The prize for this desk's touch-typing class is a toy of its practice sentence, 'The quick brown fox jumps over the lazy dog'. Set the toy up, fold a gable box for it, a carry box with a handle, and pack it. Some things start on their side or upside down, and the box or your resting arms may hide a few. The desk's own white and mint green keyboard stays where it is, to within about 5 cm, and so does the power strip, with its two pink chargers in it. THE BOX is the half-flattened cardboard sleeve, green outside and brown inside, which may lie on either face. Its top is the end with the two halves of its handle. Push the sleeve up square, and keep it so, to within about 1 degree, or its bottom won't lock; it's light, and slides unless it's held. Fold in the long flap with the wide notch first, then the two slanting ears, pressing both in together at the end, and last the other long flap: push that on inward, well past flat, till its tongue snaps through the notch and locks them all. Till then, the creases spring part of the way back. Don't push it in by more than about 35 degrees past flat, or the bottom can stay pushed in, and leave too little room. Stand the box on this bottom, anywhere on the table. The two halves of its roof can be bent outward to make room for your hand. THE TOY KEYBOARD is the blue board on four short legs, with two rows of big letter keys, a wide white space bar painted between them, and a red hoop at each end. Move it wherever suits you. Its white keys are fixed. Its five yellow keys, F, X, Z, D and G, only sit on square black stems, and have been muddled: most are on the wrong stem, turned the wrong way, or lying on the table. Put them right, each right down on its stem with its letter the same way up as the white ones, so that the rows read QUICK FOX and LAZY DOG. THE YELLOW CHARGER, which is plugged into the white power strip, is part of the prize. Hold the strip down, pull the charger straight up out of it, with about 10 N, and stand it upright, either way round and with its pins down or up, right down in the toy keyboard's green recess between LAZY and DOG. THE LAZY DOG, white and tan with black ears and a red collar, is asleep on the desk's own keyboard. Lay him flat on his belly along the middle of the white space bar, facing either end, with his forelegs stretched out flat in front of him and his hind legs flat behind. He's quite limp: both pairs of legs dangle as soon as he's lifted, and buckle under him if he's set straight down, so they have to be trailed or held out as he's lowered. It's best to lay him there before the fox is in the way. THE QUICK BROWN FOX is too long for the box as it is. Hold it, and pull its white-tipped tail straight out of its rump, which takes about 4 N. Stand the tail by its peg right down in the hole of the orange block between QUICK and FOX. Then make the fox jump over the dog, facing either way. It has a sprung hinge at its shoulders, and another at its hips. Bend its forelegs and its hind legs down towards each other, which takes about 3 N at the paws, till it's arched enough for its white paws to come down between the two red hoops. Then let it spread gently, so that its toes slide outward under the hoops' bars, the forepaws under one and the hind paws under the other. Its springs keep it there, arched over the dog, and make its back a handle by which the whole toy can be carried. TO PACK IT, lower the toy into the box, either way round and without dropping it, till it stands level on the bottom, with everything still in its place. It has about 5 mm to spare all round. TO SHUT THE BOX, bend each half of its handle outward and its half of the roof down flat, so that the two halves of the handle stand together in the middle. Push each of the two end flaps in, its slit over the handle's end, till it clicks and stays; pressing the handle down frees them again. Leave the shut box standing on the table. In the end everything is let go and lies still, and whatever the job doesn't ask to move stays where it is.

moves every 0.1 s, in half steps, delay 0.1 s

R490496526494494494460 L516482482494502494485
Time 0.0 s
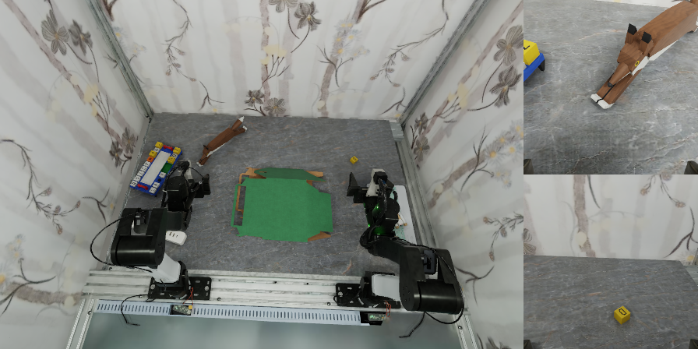C560 R592705368502509600600497498095 L438730380507546588600491496095

R481492550486490488460 L529462466486502490485
R471488574482486484460 L541442451482502486492
R475492558484486486460 L535456461484502488500
R473508554478486484460 L535474455476500486500
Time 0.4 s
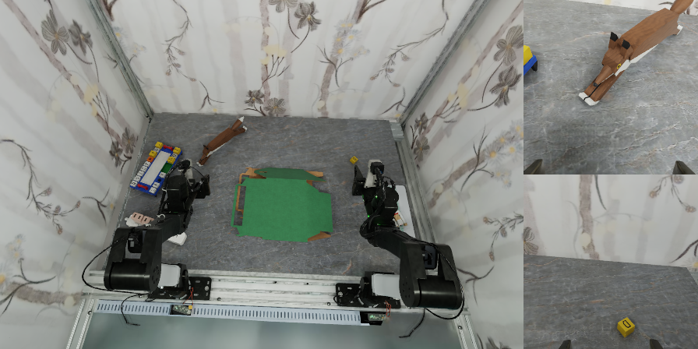C560 R590702375499512599600493502037 L443722376511547587599487494080

R471518554474484482474 L535490445466500487500
R463510569474480480491 L547476433466502485500
R471506550482484484500 L533472451476500488500
R469512544480484484500 L533476447474498488500
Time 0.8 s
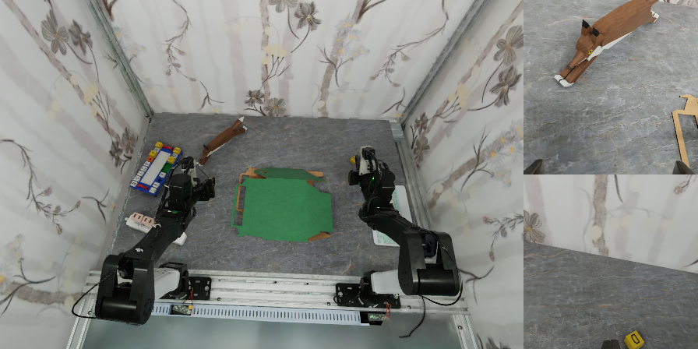C560 R586701385493522597598486510000 L450716369518556581598480492080

R465518547478482482500 L535486439468498490500
R459512561476478480500 L545476429466500491500
R467506545482482484500 L531472448476498492500
R467510539482482484500 L527476446474498494500
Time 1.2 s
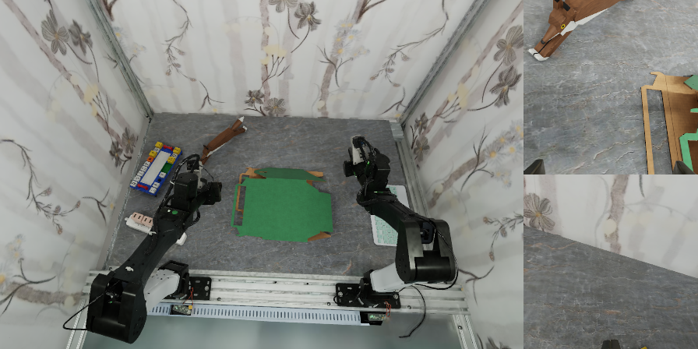C560 R581702393487531594596480520000 L457712361523564573596474492080

R463518539478480484500 L531484438470500496500
R455516551478478482500 L543476427468502494500
R465512537482482486500 L531476446476500496500
R462516529482480486500 L527480444476498498500
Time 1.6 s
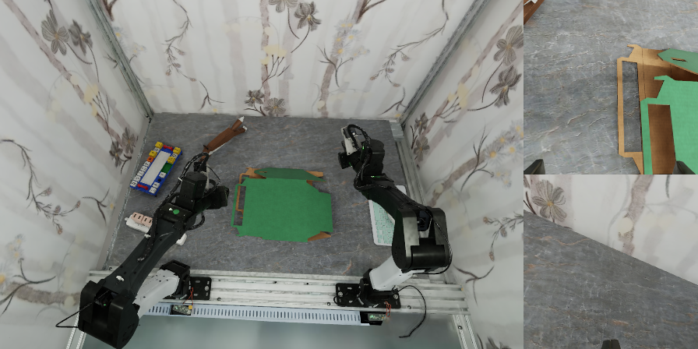C560 R576702401482539590592475530000 L464709352528572563595470491080

R460520529480478484500 L529484436472500500500
R453518541478474484500 L543480425470504502500
R460516529484480486500 L527482446478500502500
R460518521482478486500 L525492444476500506500
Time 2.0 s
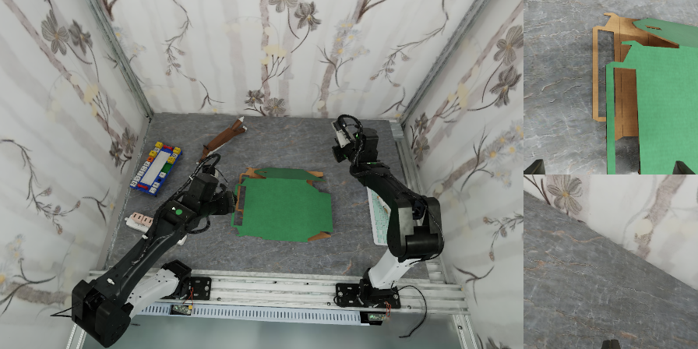C560 R570703407476547585587472540000 L472705343532579553594468490080

R458524517480476486500 L525498438474500508500
R450522529480474484500 L541494427472506510500
R460520519484478488500 L527490448480502508500
R458524511482478488500 L523496448480500510500
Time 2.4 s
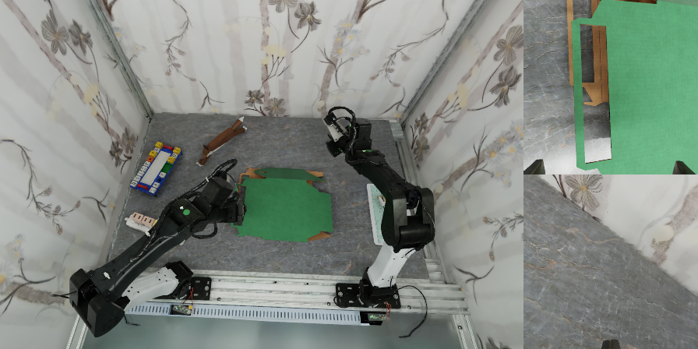C560 R565704412472555579581469550000 L480704334533585541594469487080

R456528509480476488500 L525500444480500514500
R450524517480472486500 L539500431478506516500
R458522509484476490500 L525498450484502512500
R458526501482476490500 L519502452486500514500
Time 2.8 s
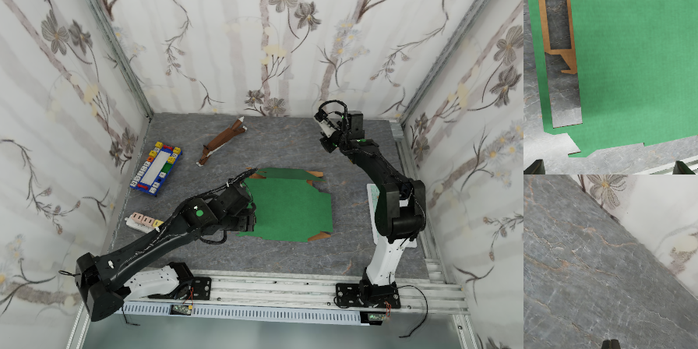C560 R559706416467561572573468560000 L487704324531590529595472484080

R456532497480474488500 L523504446486500518500
R448530503480470488500 L539506435486506520500
R458528499482476490500 L525504452490502516500
R458532491480474490500 L519508456492498518500
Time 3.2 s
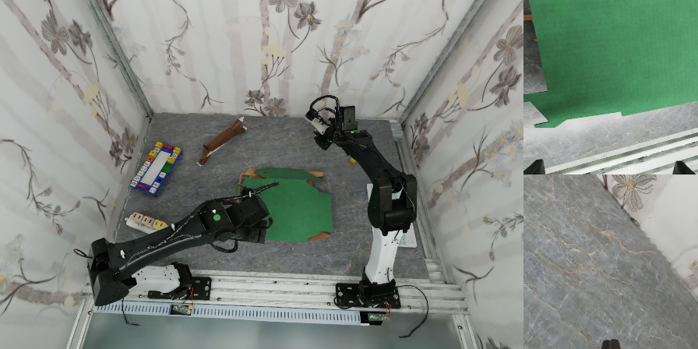C560 R552708418463567564564469570000 L495705315527594520595477479080

R458534487480474490500 L521510452494498520500
R452534489478470490500 L537514441494502524500
R460530485482474492500 L523512456496500520500
R460534479480474492500 L519516462498498520500
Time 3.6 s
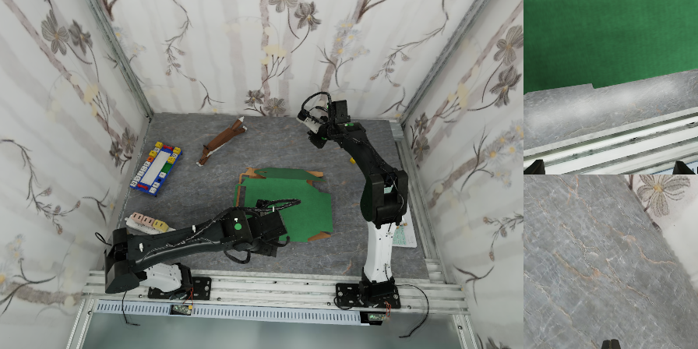C560 R546711419460573555554470578000 L502708306520597514596484476080

R458538473478472492500 L519520460500498520500
R452538475478468492500 L533526447500500524500
R460536475480474494500 L521520460502498518500
R455544461476468492500 L518532476504496516500
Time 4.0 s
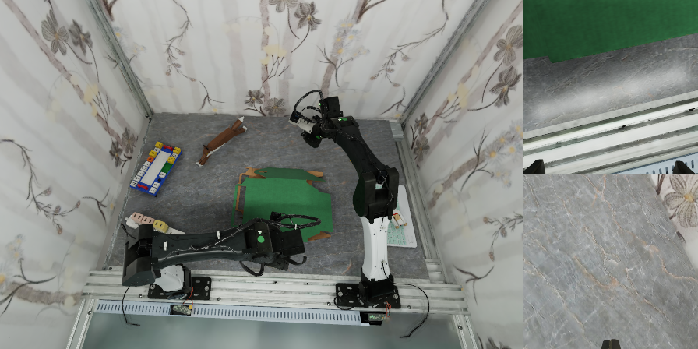C560 R540714419457578546544473586000 L509712298512599511596491473080

R449550453474464492500 L514546488506496516500
R455542459478468494500 L514542494506496516500
R455550445474466494500 L508526498506498510500
R459552439474466494500 L502502504506496504500
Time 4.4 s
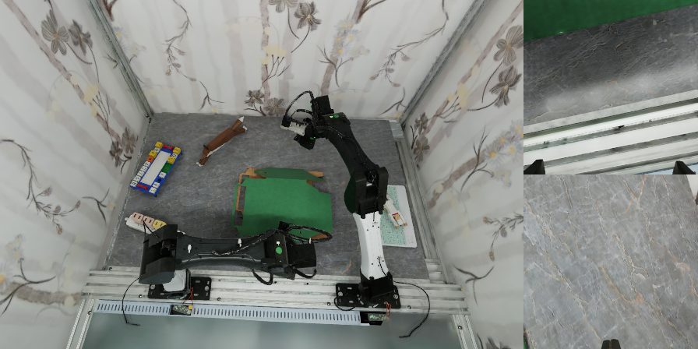C560 R534718416454582535530477593000 L512720294505599511596499473080

R461548443476466494500 L498490508506496500500
R471538452480474496500 L496490506506496502500
R477538456482480498500 L496490506506498502500
R485536460484484500500 L494490506506498502500
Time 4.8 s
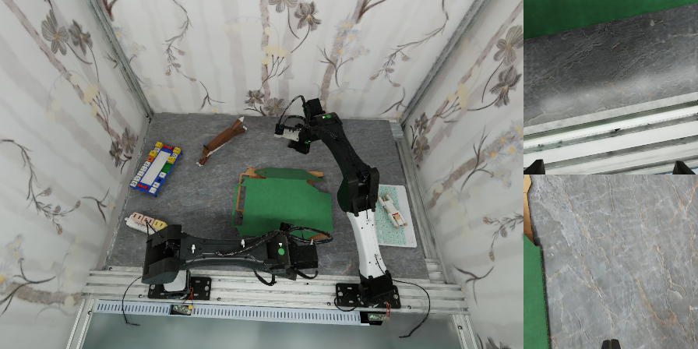C560 R528723411453585523517483597000 L512721294505599511596498473080

R487536464484486500500 L494490506506498502500
R487538464484488500500 L494490506506498502500
R485536466486488500500 L494490506506498504500
R485540466484490500500 L494490506506498504500
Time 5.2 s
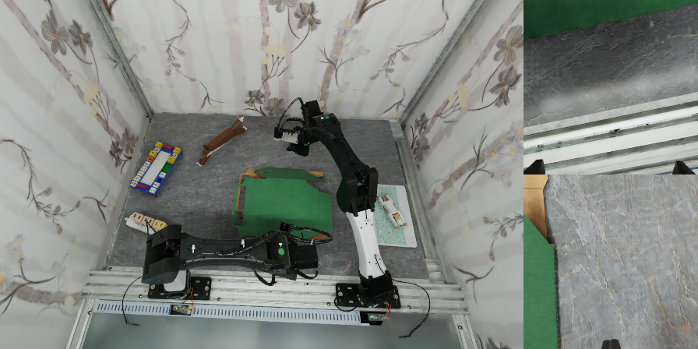C560 R527725409453586519512485598000 L513720294505599512596498473080

R486538468486490500500 L494492504
R486534470488490502500 L490496502
R488534472488492502500 L488496502
R490524478490494502500 L488496502
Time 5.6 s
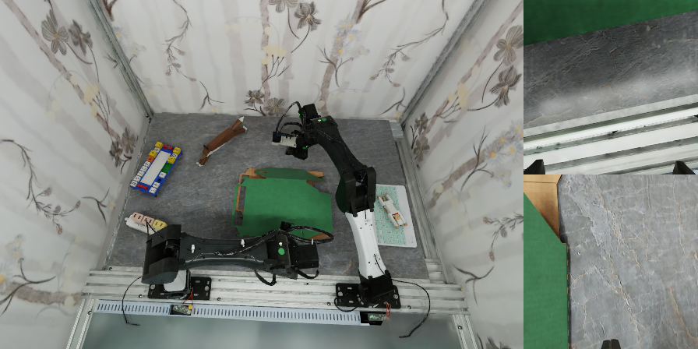C560 R526729406453587515509488599000 L513720295506599513596497474080

R490510486494494504500 L488496502
R490506488494494504500 L488496502
R492506486494496504500 L488496502
R492506486494496504500 L490496500
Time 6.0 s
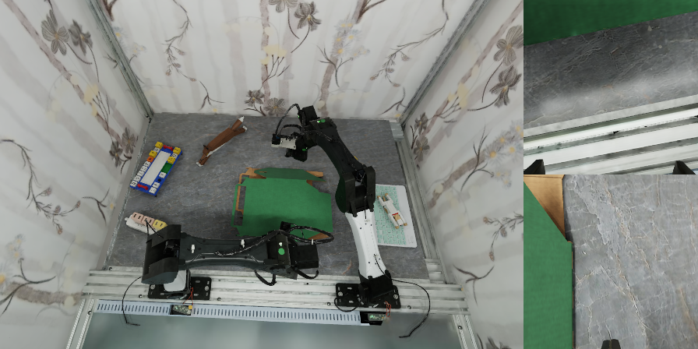C560 R526730405453587514508489599000 L513720295505599513596498474080

R492506486494496502500 L494498500
R492506486492496502500
R492506486492496502500
R492504486492496502500
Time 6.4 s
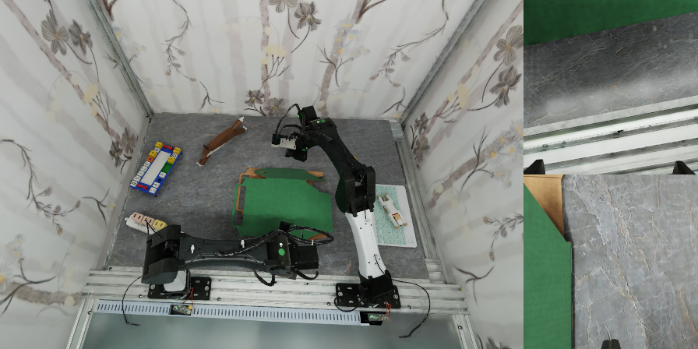C560 R526730406453587514508488599000 L512719295504599514597500474080

R492508484492496502500
R494512482490496502500
R494514482490496502500
R494514482490496502500
R494514482490496502500
R494514482490496502500
R494514482490496502500
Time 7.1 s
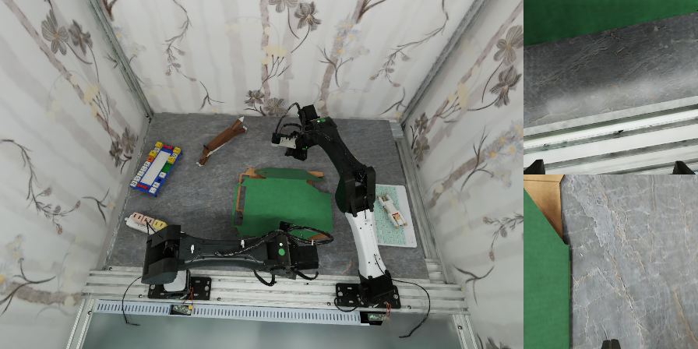C560 R526729406453587515508488599000 L512719295504599514597500474080

R494514484492496502500
R496512488494498500500
R496508492
R498506494
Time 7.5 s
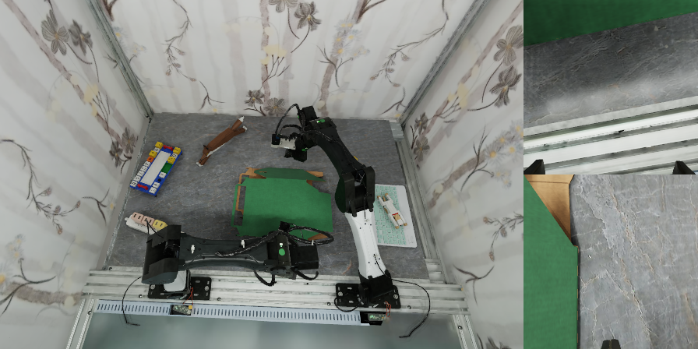C560 R525730405452587512507490599000 L512719295503599514597500474080

R500506494
R500506494
R502506494
R502506494
R502506494
R498526490
R496546484
R494558482498498500500
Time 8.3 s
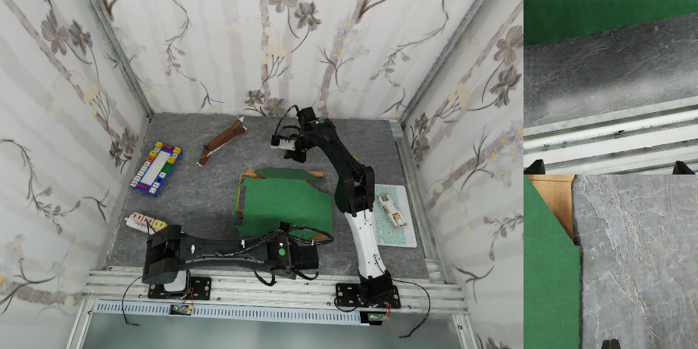C560 R525734403453587510507492599000 L512719295503599514597500474080

R490540490506498502500
R488500496514500506500
R500500500500500500500
R500500500500500500500
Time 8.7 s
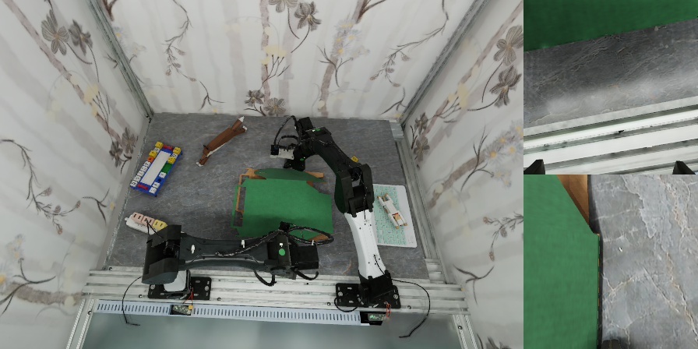C560 R525742399453588505506497600000 L512719295503599514597500474080

R500498506
hold
R502502498
R502500498
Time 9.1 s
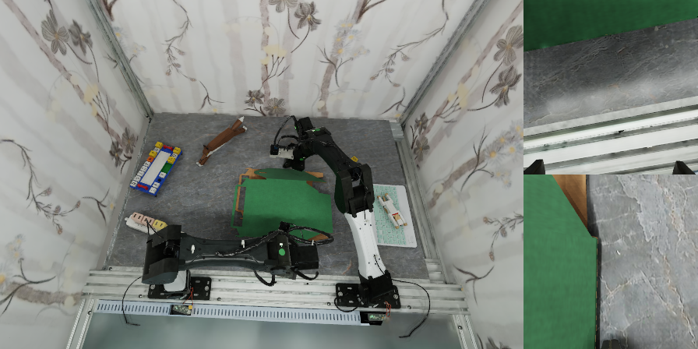C560 R525742400453588506506497600000 L512719295503599514597500474080

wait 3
R500496492502500500500
R498492484506500500500
R498488476506502500500
R498484468506502500500
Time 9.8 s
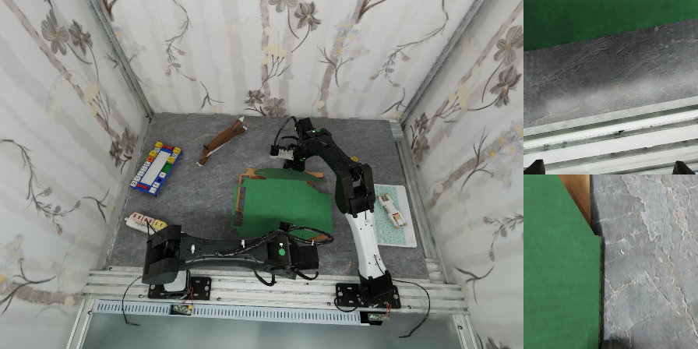C560 R525742399452588506505496600000 L512719295503599514597500474080

R509486464496508500500
R521486462486516500500
R533486461478520502500
R539486455472524502500
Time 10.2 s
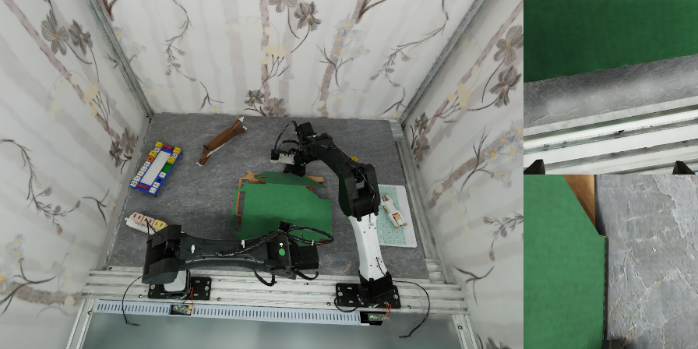C560 R525742393452587505507498600000 L512719295503599514597500474080

R545486449468524502500
R551486445464526503500
R553486443462526503500
R553488441462526503500
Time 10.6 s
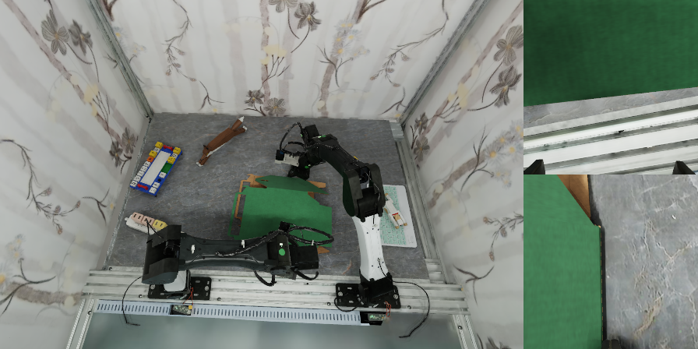C560 R529742388450586498516511598000 L512719295503599514597500474080

R543468465472520500500
R534448491480514500500
R526430516488508498500
R521422534496506500500
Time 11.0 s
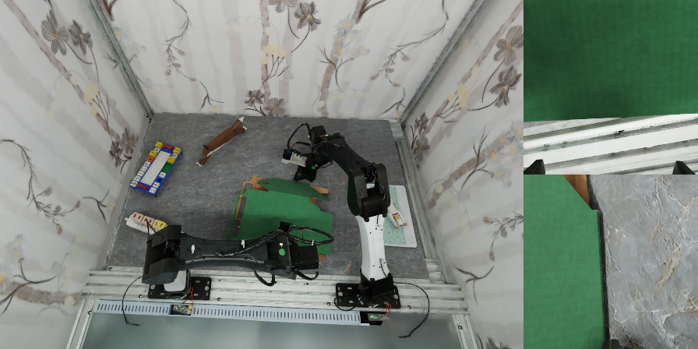C560 R535739386449586492524523594000 L512719295503599514597500474080

R520458514492504500500
R520492488486504498500
R516510478484502498500
R512510484488502498500
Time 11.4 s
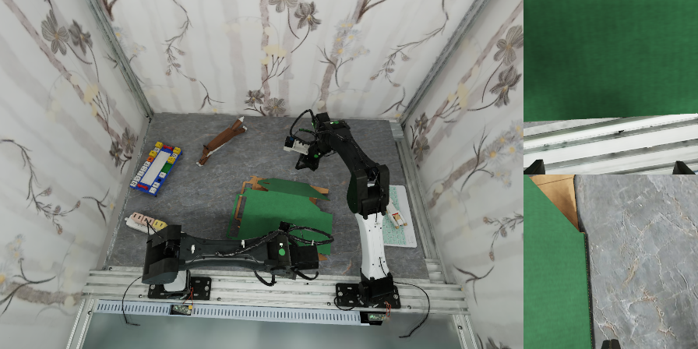C560 R536730390449586494526522594000 L512719295503599514597500474080

R510506492492502500500
R508502496
R508500498
R508500500
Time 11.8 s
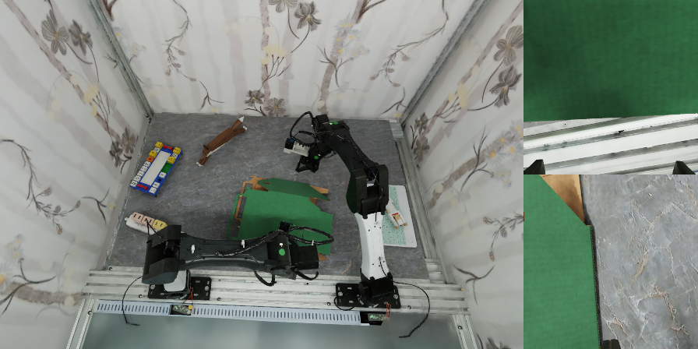C560 R536731389449586491526525593000 L512719295503599514597500474080

R508498500
R508498500
R508498500
R508500500
R508498500
R508500500
R506500500
R506500500
R506500500
R506500500
R506500500
R506498500
R506500500
R504500500
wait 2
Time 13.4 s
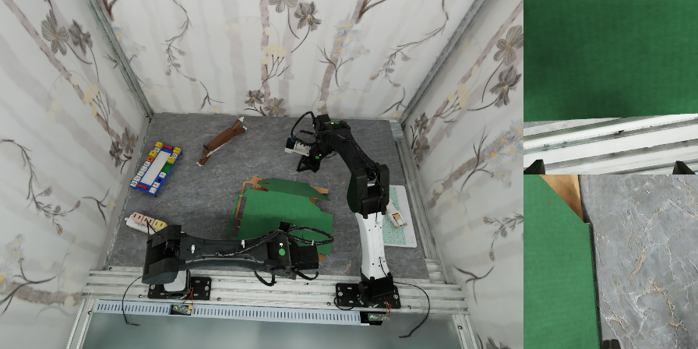C560 R537731389449585491526525593000 L512719295504599514597500474080

hold
R484518496500494500500 L502518498500496498500
R468534492500488500500 L504538496500494498500
R456550491500484500500 L506556496502490498500
R450556491502482500500 L504570494502488500500
R456546495504486502500 L508562506504488498500
R472534500506492502500 L510550518504490496500
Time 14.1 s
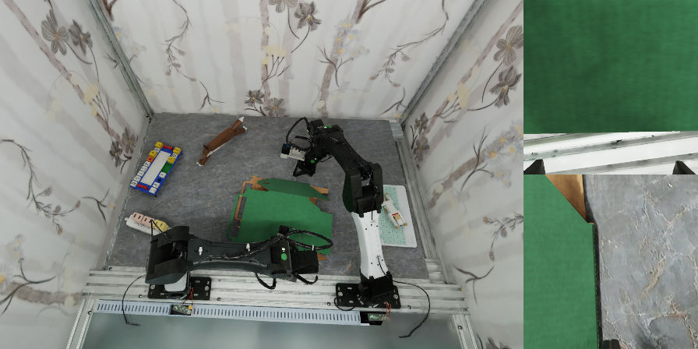C560 R533739387450585486521528594000 L512727294502599514597501478080

R486528504506496502500 L512530532504492496500
R492530502 L511518540502494496500
R494524500 L505512544
R494520498 L505506542
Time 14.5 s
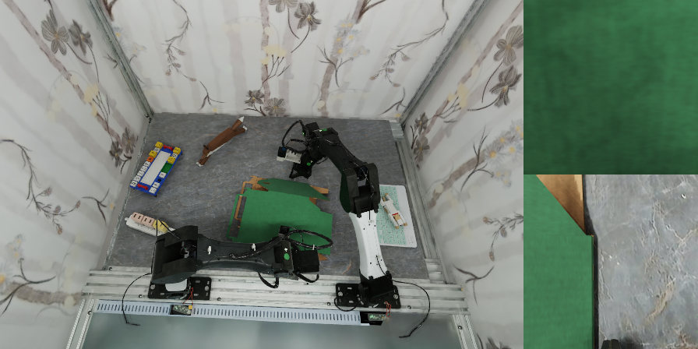C560 R530742387450585486519526595000 L514731297504599516598499481080

R498528490498498496500 L505506538
R504536482494498492500 L507504536
R508548474490498490500 L506502528
R513558464484498486500 L506502524
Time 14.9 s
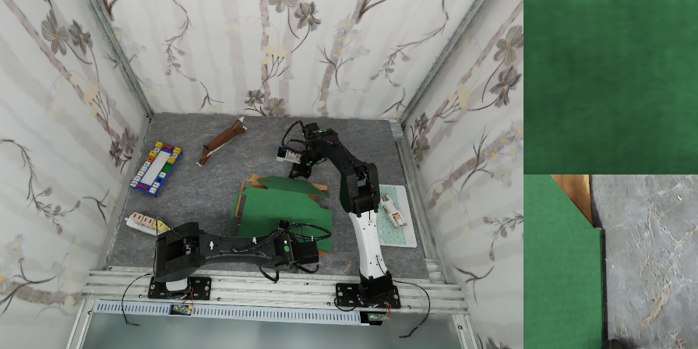C560 R530742388449585488519525595000 L514731301503599515598500482080

R513558464482498484500 L504492528
R515556464480496482500 L507482534
R515556466478496482500 L509472546
R516556468476496484500 L511466554
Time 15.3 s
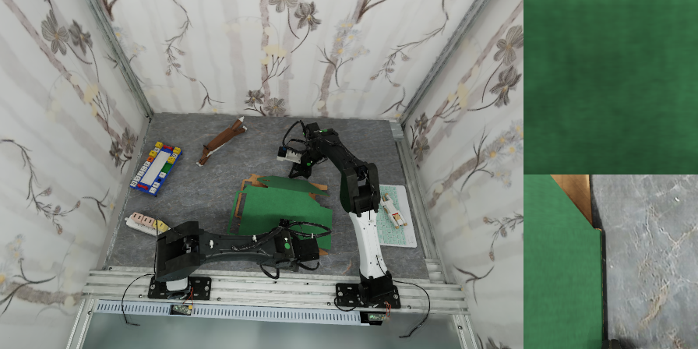C560 R530742388448584487519526595000 L515730302503599514598500482080

R514548470474496486500 L509470556
R510540470474498488500 L507472554
R506528470476498490500 L505482546
R504518472480498494500 L505486540
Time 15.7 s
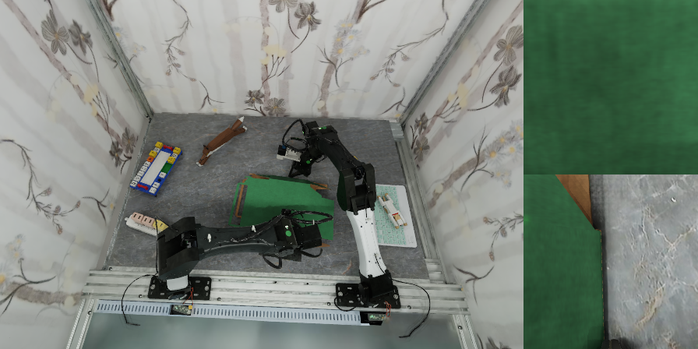C560 R530743389448584483518531593000 L516725308504599515598499483080

R508516472480504494500 L491494536502510502500
R512516474480510494500 L477498536502518500500
R514514474478518496500 L465498537502524500500
R516512476478522498500 L457498537504528498500
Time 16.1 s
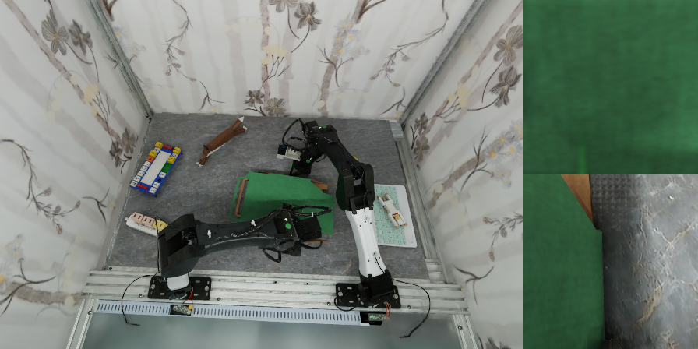C560 R530743389447583481520533592000 L515724312502599514598501479080

R520510476478526496500 L457490539504532494500
R522506480480528492500 L459488541504534492500
R524504482482532492500 L459488547504538490500
R526502484482536492500 L457490551502540490500
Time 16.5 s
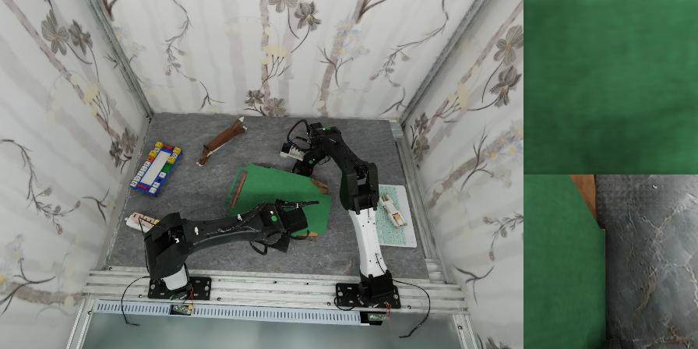C560 R532743388442579482529541586000 L506724317502599514594503467080

R530502486482540494500 L455490557502546490500
R530502488482544494500 L453490561504550490500
R530502488484546496500 L453490565504554490500
R528500490484548496500 L453490569504558490500
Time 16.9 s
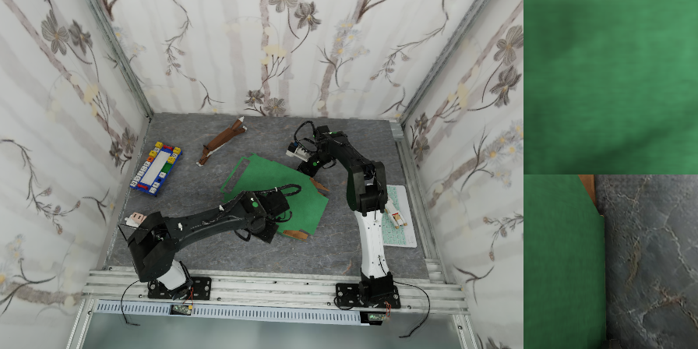C560 R536743386438577487544548576000 L497723325505599512587502450080

R520502494490536496500 L475490550504546490500
R518500494490536496500 L479492552506548490500
R518500490490540498500 L477490556506552488500
R516500490492534496500 L483490548504544488500
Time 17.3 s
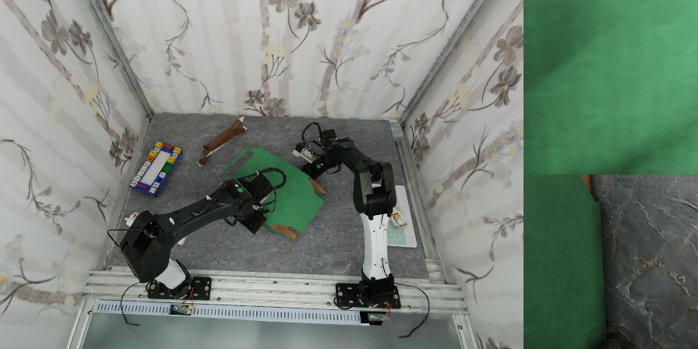C560 R539743385435576494557554562000 L489723334506599510575502434080

R516500490492538498500 L481490558504548488500
R516500492494542500500 L485488562504554488500
R514500494496534498500 L495490552502546488500
R514500492496536500500 L493490558502548488500
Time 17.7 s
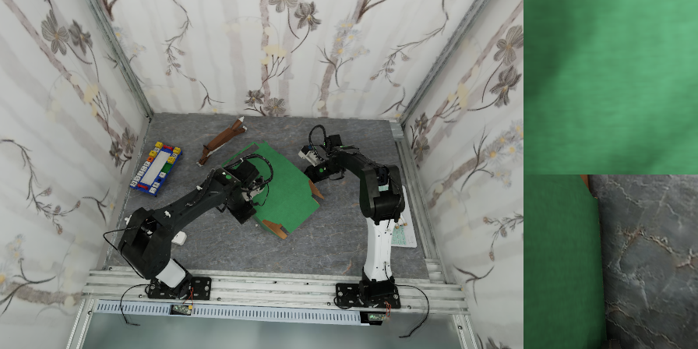C560 R541743382433574501565559548000 L482722343509599509562502422080

R510498494496540500500 L493492558502554490500
R512498486496546502500 L491492568500558488500
R510498486496548502500 L491492572500558488500
R506498490498546502500 L495492562498558488500
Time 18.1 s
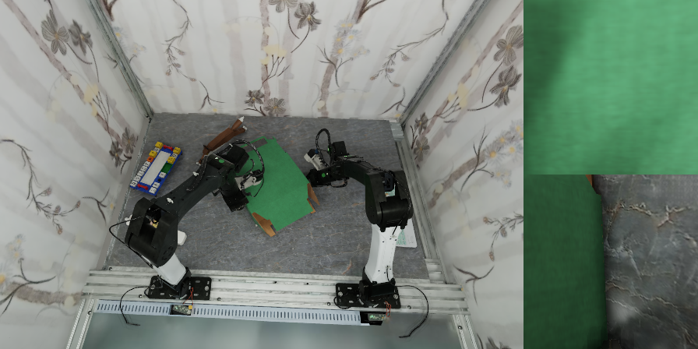C560 R542743378431572510571562533000 L478722354510599507546502411080

R504496494498544502500 L499492556498556488500
R502496496498542502500 L503494548498552488500
R500496496500538502500 L503496538498546490500
R498496498502528500500 L506496520496534490500
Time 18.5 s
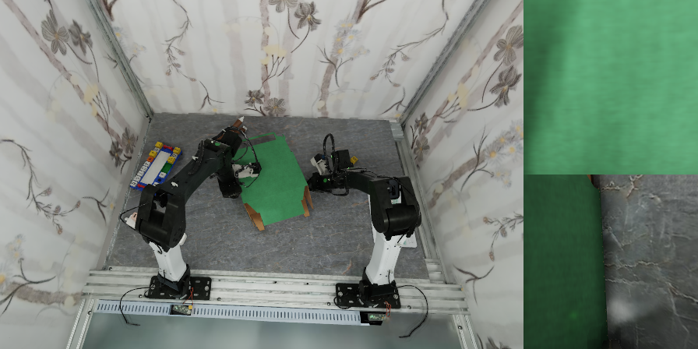C560 R544743375432570521573566516000 L475721365512599505524502403080

R496496498502524498500 L508496516496530490500
R496496496504522498500 L510496512494526488500
R494496494504520498500 L510498516496524488500
R494496494504516496500 L512500510496518488500
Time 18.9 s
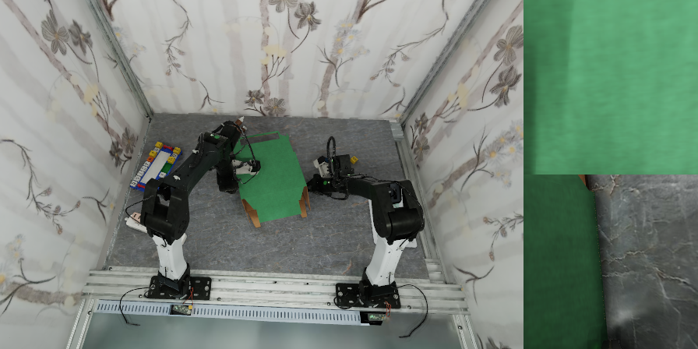C560 R544743374433569528573568507000 L474721369511599503512502401080

R494496496504514498500 L512500508496518488500
R494496494504514498500 L512498508494518488500
R494496492504514498500 L512500512494518488500
R492496490504514498500 L512500510494516486500
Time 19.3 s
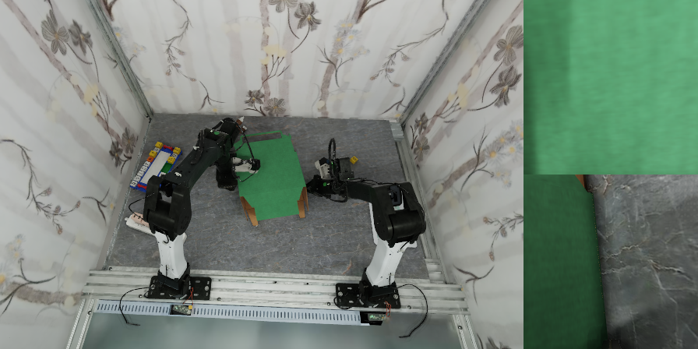C560 R544743374434568531572569502000 L474721372511599503506502400080

R494496492504510496500 L512500502494512486500
R494496494504506496500 L514500496494510486500
R496496494504504496500 L514500494494508488500
R496496494506504496500 L514500494494506488500
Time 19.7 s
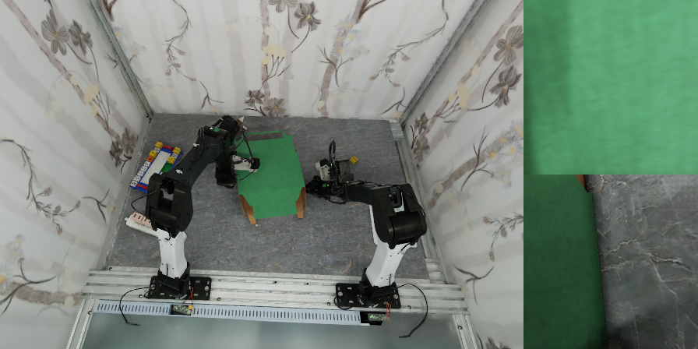C560 R543743373435568533572569499000 L474721373512599502501502400080

R496496494506504494500 L516500496496504488500
R496496494506502494500 L514500496496504488500
R496496494504502494500 L514500496496504488500
R496496494504502494500 L514500496496504488500
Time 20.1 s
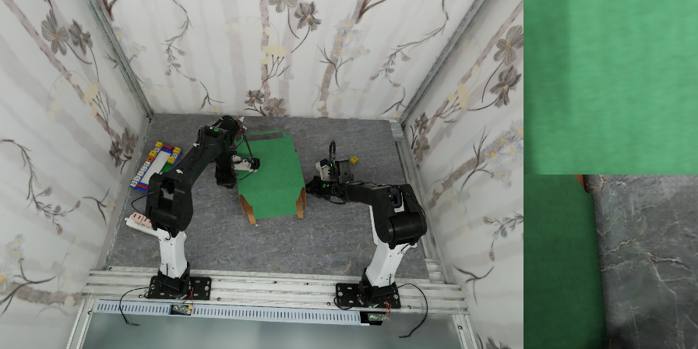C560 R543743373435568534572569499000 L474721373511599502501501400080

R496496494504502494500 L514500496496504488500
R496496494504502494500 L514500496496504486500
R496496494504502494500 L514500496496504488500
R496496494504502494500 L514502496496504490500
R496496494 L512502496496502492500
R496496496 L510502496498502492500
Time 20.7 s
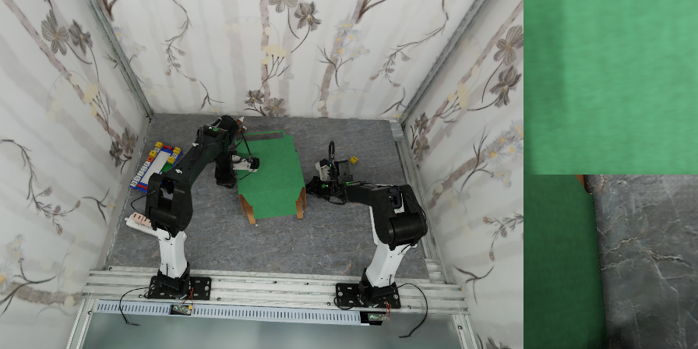C560 R543743373437569535574568499000 L474721373514599501500501400080

R498496500 L510502498498502492500
R498496500 L510502498498502494500
R498496502 L510500498498502494500
R498496500 L510500498498502494500
R498496500 L508500498498500494500
R498496500 L508500498498500494500
R498496502 L508500498498502494500
L508500498498502494500
R498496500 L508500498498500494500
R498496500 L508502498498500494500
L508502498498500494500
R498496502 L508500498498500494500
R498496502 L508500498498500494500
R498496502 L510500498498500494500
R498496502 L514500498498500494500
R498496502 L516500500498500494500
R498496502 L518500500498500494500
L518502500498500494500
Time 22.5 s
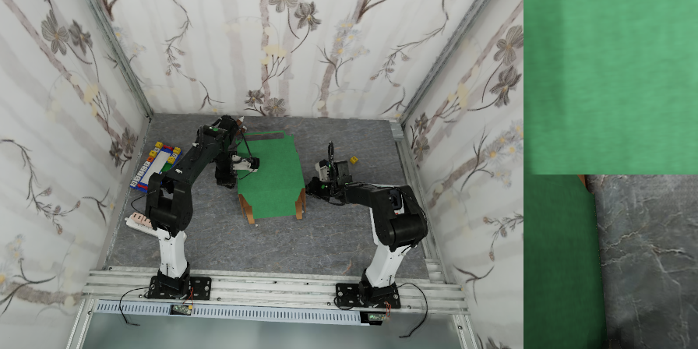C560 R543743372438570535574567499000 L474721373514599501500501400080

R498496502 L516502496498502494500
L516502496498500494500
L516502496498500494500
L516502496498500494500
L516502496498502494500
L516502496498502494500
L516502496498500494500
L516502496498500494500
L514502496498502494500
L514502496
L514502496
L514502496
L514502496
L512502496
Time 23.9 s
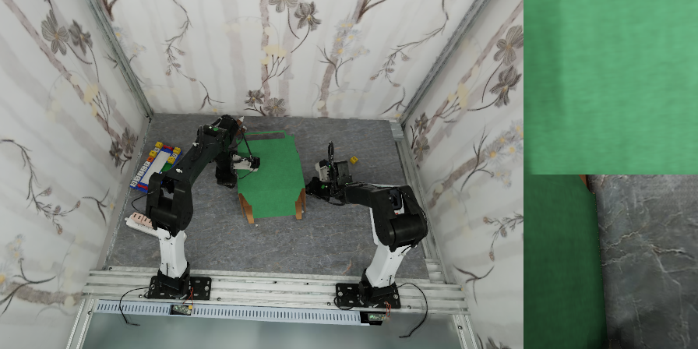C560 R543743372438570535574567499000 L475721373515599500500500400080

L510502498
L508502498
L504502498
hold
